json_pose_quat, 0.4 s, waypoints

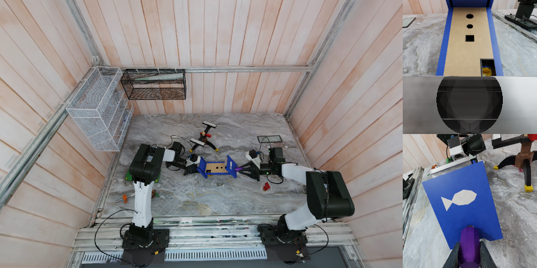R 280 -151 92, 19 91 -37, 91 -30 -28, 22. L 322 52 19, -19 -93 -32, -98 20 2, 20. Camera -117 59 880, 63 -1 -78, -2 -100 0
{"right": {"position": [0.280, -0.151, 0.092], "rotation": [0.417, -0.715, -0.418, -0.375], "gripper": 0.022}, "left": {"position": [0.322, 0.052, 0.019], "rotation": [0.455, 0.519, -0.627, 0.363], "gripper": 0.020}}

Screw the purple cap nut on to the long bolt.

{"right": {"position": [0.278, -0.149, 0.092], "rotation": [0.498, -0.789, -0.246, -0.264], "gripper": 0.009}, "left": {"position": [0.322, 0.050, 0.019], "rotation": [0.454, 0.517, -0.628, 0.364], "gripper": 0.006}}
